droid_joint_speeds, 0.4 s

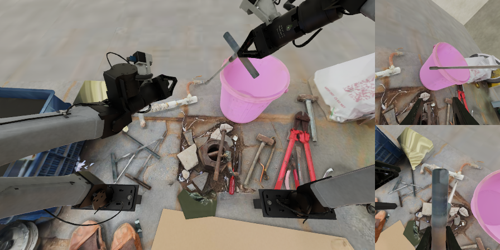R joints 17 94 98 -60 -25 -16, 367 -123 586, 36 56 -75, 69 -70 -19, 19. L joints -29 78 34 24 5 -38, 354 97 485, 78 -53 -33, -26 -76 60, 39. Camera -13 10 863, 47 5 -88, 3 -100 -4

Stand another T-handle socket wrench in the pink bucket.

[-0.34, 0.13, 0.44, -0.43, 0.39, 0.04, 1.00, 0.59, 0.19, -0.24, -0.45, 0.27, 1.15, 0.58]
